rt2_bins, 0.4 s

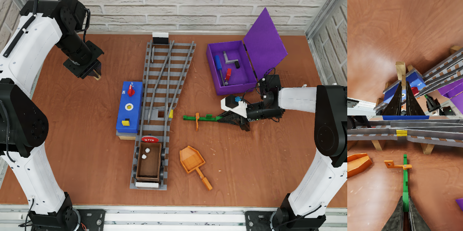R 328 -158 15, 4 84 -54, 100 -4 0, 10. L 422 250 141, 10 -13 -99, 74 -65 16, 6. Camera -6 6 716, 44 0 -90, 1 -100 0

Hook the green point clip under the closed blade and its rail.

0 126 136 136 131 129 128 255 100 101 131 126 135 86 255
